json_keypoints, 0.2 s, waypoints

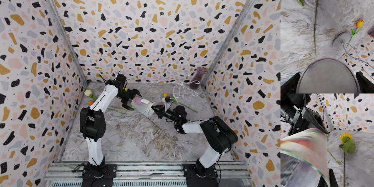R 357 -29 177, 52 85 -3, 77 -49 -41, 6. L 386 89 187, 8 -65 -76, 72 -49 49, 98. Camera -124 88 885, 65 -3 -76, -1 -100 3
{"right": {"points": [293.8, -130.8, 181.4, 346.7, -22.2, 182.8, 366.9, -35.1, 172.1]}, "left": {"points": [376.0, 166.4, 278.0, 428.4, 60.0, 216.2, 342.9, 117.5, 158.0]}}

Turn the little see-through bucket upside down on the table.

{"right": {"points": [293.7, -130.8, 181.1, 348.9, -23.8, 181.2, 364.3, -33.7, 173.1]}, "left": {"points": [376.2, 161.4, 274.3, 428.4, 54.8, 212.6, 343.5, 112.9, 154.0]}}
